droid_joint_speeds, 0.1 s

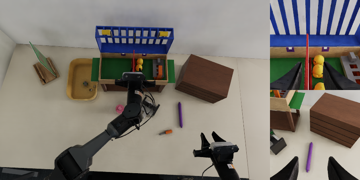R joints -47 45 -40 51 62 -69, 236 -319 274, 81 13 -57, 16 -99 -1, 40. L joints -48 120 -107 63 49 -78, 489 -16 284, 91 0 -43, 1 -100 2, 27. Camera 195 -3 1002, 28 -2 -96, 5 -100 3

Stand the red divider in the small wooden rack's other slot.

[0.00, 0.00, 0.00, 0.00, 0.00, 0.00, 0.59, 0.00, 0.04, 0.01, 0.06, 0.00, -0.04, 0.72]
